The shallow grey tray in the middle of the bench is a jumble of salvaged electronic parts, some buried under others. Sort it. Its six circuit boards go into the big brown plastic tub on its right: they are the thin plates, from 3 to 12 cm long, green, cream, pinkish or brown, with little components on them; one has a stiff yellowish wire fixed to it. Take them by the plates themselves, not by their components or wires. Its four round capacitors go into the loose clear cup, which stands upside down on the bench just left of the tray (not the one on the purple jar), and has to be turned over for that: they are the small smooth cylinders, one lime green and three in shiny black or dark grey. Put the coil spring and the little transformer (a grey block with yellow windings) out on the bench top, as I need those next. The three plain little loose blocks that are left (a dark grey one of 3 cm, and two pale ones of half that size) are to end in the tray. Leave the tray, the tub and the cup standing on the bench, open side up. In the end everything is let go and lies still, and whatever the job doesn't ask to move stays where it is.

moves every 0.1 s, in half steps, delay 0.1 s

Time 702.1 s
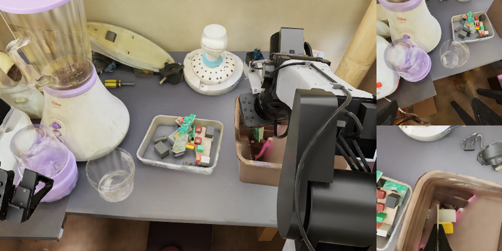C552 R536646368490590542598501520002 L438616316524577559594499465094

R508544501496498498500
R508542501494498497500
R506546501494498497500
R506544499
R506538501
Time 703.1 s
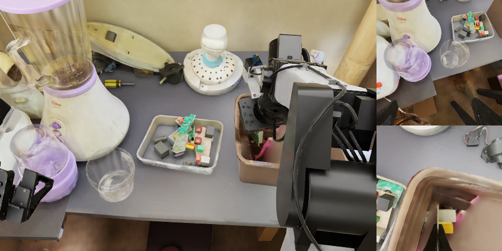C552 R536651369490591541598501521004 L438616316524577559594499465094

R504528496496500498510
R504518498
R504506500
hold
hold
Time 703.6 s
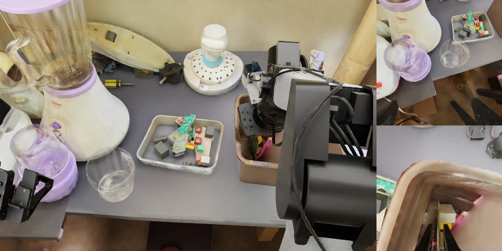C552 R537654368490591539598501521015 L438616316524577559594499465094

hold
hold
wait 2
R498480498
R498460498
R496434498496504502500
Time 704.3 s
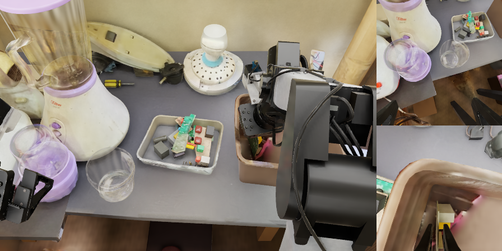C552 R537655368491592539598501521015 L438616316524577559594499465094

R492404503496506504500
R468396499492512505500
R445406483483518509500
R419436467475522510510
R407460458471524512510
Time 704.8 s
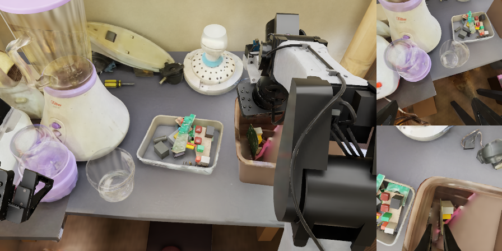C552 R533642369491593534599503516017 L438616316524577559594499465094

R415478456469526511506
R421496459469528509511
R423510463469530509511
R423520465469530509506
R422526469469530509509
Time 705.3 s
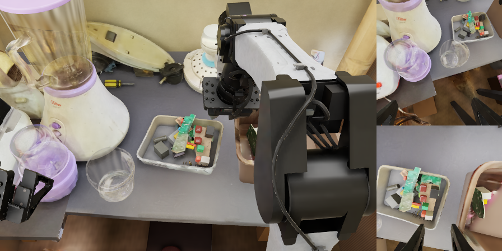C552 R516640363488597520599511504035 L438616316524577559594499465094

R426526475473528510509
R431526480475526508505
R447518483481522506500
R457516488485518507500
R465514491489514507500
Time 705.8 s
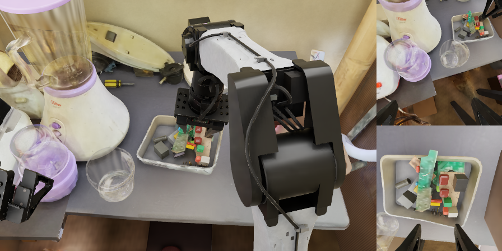C552 R504647359488599507599513490044 L438616316524577559594499465094

R468516495491510507500
R470516495493508505500
R472516496493506505500
R474514496493506505500
R475516492494504503500
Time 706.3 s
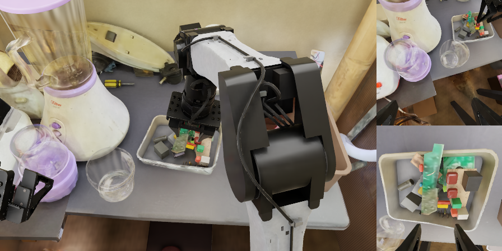C552 R500650359486599504598514484044 L438616316524577559594499465094

R477518492494504503500
R477518490494504503500
R481514490494502503500
R485512489494502503500
R487508491494502503500
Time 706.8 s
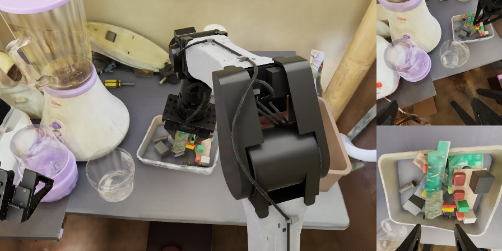C552 R498653359485599504597515482044 L438616316524577559594499465094

R487506489494502501500
R489506489494500501500
R489506489494500501500
R491504491
R495502493
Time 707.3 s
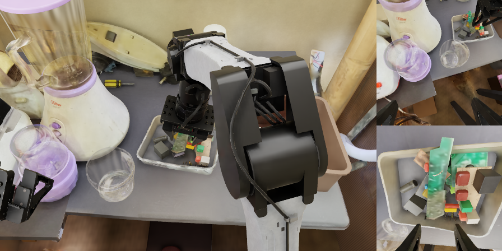C552 R497653358485599503597515481044 L438616316524577559594499465094

hold
hold
hold
hold
R500496502
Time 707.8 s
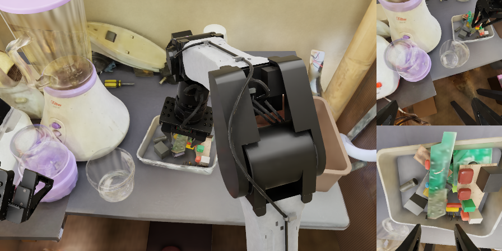C552 R497654358484599501597516481044 L438616316524577559594499465094

R500496502
R500496504
R500496504
R500496504
hold
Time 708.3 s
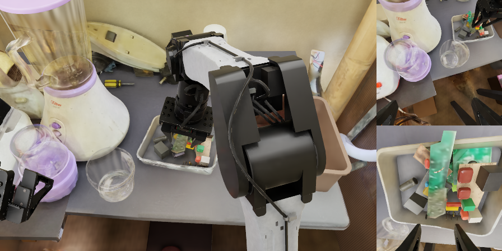C552 R497654357484599501597516481044 L438616316524577559594499465094

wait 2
R496510502
R494522503502500502500
R492536503
R492550501
R494550495
R494542495
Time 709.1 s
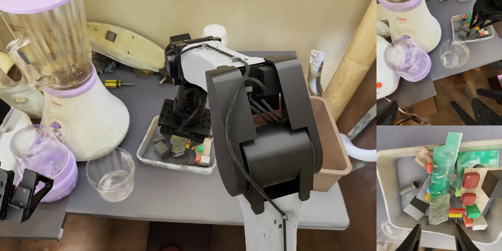C552 R496657358484599502597516481044 L438616316524577559594499465094

R496528498
R498520498
R500518496
R501518492
R501518490496500500495
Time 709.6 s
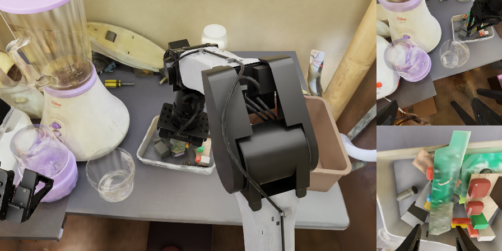C552 R495660359484599503597517482044 L438616316524577559594499465094

R501518490496500500495
R501518490496500500494
R501514492498500500494
R500508496498500500494
R500502500500500500494
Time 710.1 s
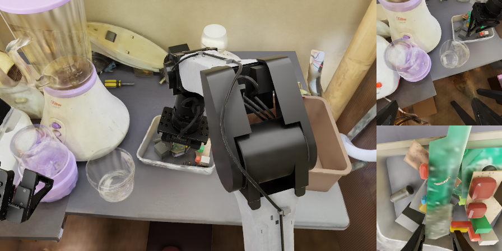C552 R495662358484599501597516481035 L438616316524577559594499465094

R500498502500500500494
R500498502500500500494
R500498500500500500494
R500498500500500500495
R500498500500500500495
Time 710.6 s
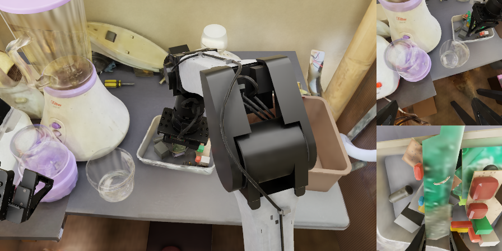C552 R495662358484599501597516481029 L438616316524577559594499465094

R500488500500500500507
R500476502
R500448502
R500420504
R500428504
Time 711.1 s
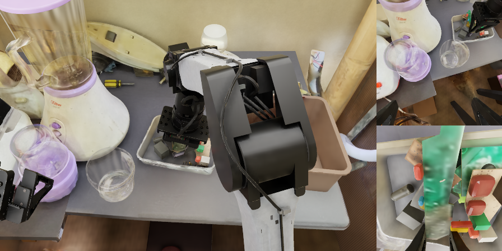C552 R495660358484599500597516481029 L438616316524577559594499465094

R500446498
R503462494
R502466496
R500466500506500503500
R500466504508500503500
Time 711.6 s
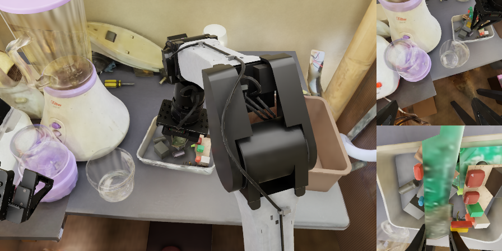C552 R495656357485599498597515481029 L438616316524577559594499465094

R499468506508500503500
R499476506506500503500
R500490504
hold
R502504500
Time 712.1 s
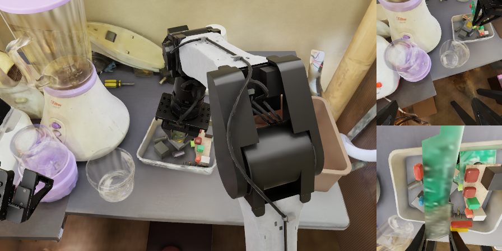C552 R495652358483599502597517481029 L438616316524577559594499465094

R502504500
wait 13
R508470499500500498500
R516438495498500496500
R545408492499500494500
R573394488497500494500
R596416476495500492500
